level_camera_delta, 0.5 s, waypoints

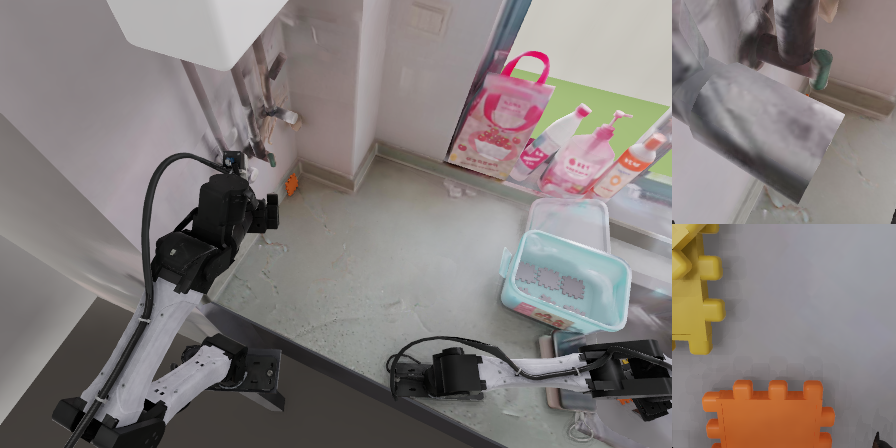R 757 1096 127, 8 100 3, 27 1 -96, 82. L -174 625 424, 3 55 84, 100 0 -4, 92. Camera 928, 0 86 50, 100 0 0

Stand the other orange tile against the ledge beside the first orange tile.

R504511501500500499501 L500500500500500500500
